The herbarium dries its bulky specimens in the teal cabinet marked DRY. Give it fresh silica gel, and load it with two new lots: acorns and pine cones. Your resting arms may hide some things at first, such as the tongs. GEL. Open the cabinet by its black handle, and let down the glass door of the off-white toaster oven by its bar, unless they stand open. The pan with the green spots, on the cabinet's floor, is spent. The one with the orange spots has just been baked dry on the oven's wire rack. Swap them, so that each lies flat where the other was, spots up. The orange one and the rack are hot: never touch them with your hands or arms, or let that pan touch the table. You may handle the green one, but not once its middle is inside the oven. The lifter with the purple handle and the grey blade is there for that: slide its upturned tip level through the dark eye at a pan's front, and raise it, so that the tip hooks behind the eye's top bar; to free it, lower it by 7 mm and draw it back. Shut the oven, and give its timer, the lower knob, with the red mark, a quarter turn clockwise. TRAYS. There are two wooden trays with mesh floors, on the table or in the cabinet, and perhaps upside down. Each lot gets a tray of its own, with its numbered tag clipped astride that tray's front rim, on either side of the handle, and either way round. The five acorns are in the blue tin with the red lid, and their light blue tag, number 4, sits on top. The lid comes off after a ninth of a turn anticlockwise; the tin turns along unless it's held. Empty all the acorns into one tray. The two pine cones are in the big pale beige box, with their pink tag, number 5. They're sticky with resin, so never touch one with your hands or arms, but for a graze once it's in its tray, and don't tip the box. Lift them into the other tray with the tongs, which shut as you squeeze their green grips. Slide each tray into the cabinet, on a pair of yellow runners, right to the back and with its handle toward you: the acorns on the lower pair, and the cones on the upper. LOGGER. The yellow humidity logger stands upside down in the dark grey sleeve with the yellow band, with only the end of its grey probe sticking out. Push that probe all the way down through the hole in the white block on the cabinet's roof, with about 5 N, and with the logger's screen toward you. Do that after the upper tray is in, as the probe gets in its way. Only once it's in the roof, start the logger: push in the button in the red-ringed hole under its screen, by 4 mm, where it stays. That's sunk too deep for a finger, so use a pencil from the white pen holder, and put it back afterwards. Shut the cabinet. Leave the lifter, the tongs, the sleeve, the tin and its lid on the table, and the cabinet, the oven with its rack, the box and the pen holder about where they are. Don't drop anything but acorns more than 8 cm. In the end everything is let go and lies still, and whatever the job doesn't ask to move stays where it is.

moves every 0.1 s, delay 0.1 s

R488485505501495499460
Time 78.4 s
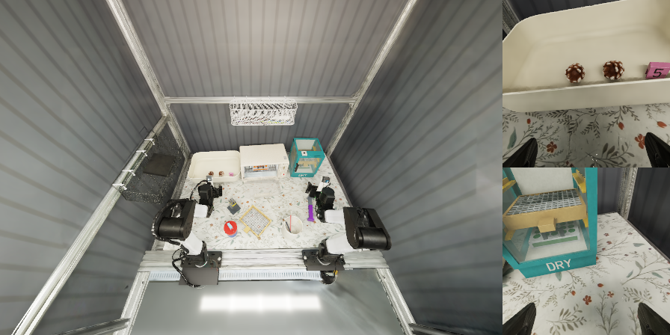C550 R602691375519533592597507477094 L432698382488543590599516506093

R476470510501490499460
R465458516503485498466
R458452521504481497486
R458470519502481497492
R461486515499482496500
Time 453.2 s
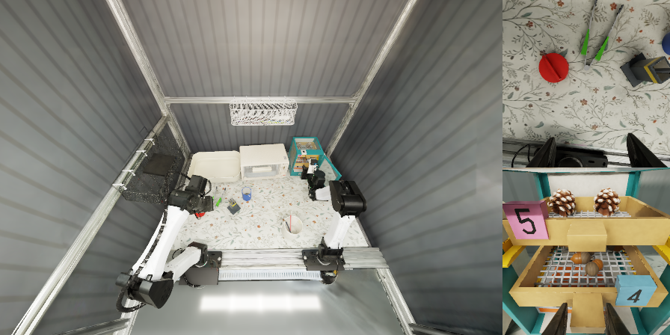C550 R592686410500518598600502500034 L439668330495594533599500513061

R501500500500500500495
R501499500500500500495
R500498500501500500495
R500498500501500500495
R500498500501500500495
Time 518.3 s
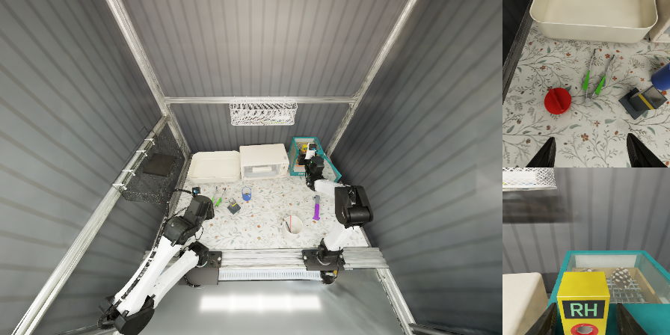C550 R582656416501504600600502499054 L439666331489571570599502514061

R499479500506499500500
R499480488506500500500
R498482479505500500500
R498483472506500500500
R499480480507500500500
R498476484508500500500
R497470486511499501500
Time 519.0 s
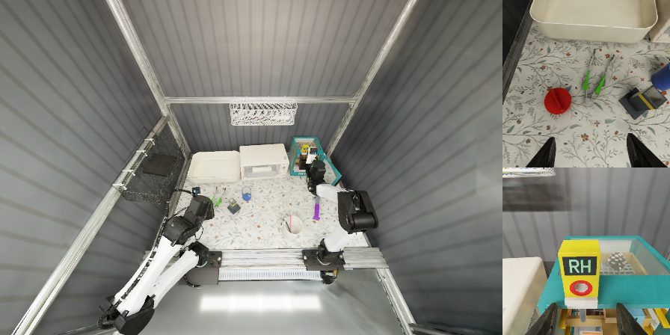C550 R583661409501511599600501498054 L439666331489571570599502514061

R497459485514499501500
R497452486517499502500
R496449488518499502500
R496451489517499502500
R496451489517499502500
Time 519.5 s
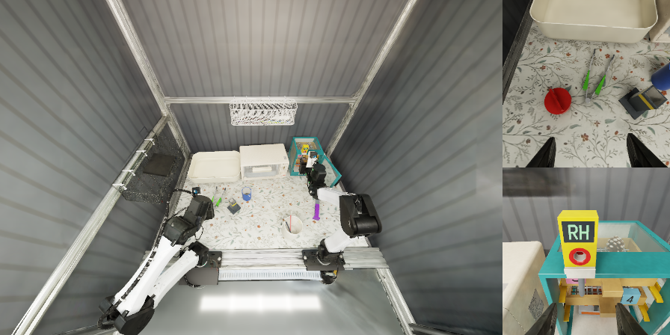C550 R583665404501516599600500499054 L439666331489571570599502514061

R496451489517499502500
R496452492517500502500
R496454495517500502500
R497454498517500502500
R497454498517499502500
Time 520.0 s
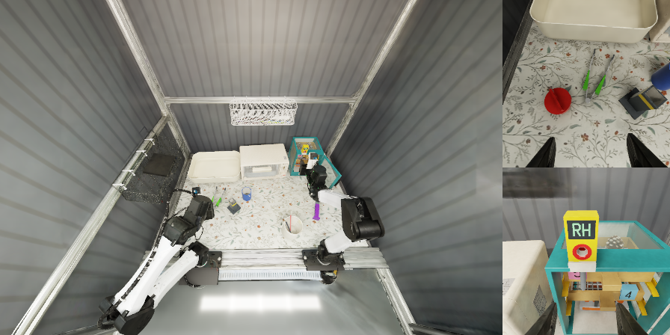C550 R583664401501515599600500498054 L439666331489571570599502514061

R497453499517499502500
R497453499517499502500
R497455499517499502500
R498460499515499502500
R498469500512500501500
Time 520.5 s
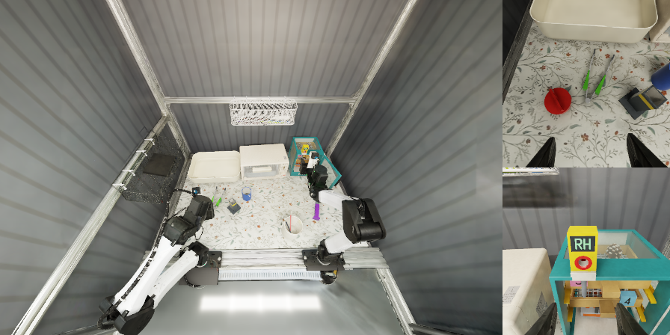C550 R583659401501509600600501499054 L439666331489571570599502514061

R499478501509500501500
R499485501506500501500
R501490502504500500500
R501495502
hold
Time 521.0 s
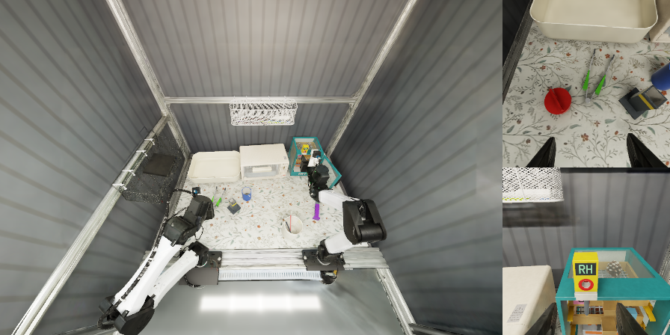C550 R582652401501500600600502499054 L439666331489571570599502514061

R501503501
R501505501
R501504501
R500504501
R500504501
R500504501
R500504501
R499504500
R496507486493496498470
R494509471488493495470
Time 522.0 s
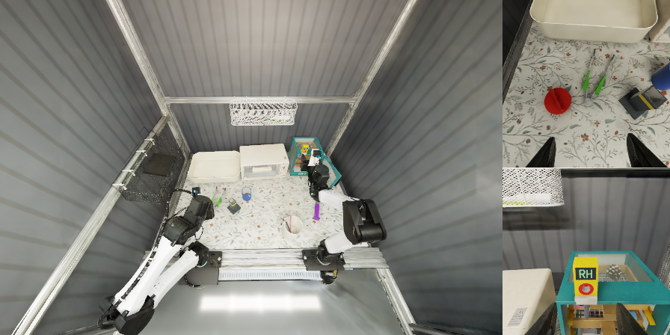C550 R582652401501499600600502499048 L439666331489571570599502514061

R493508465487492495483
R491510458486490493500
R490521458482489492500
R490530462480489492500
R489530459479489492500
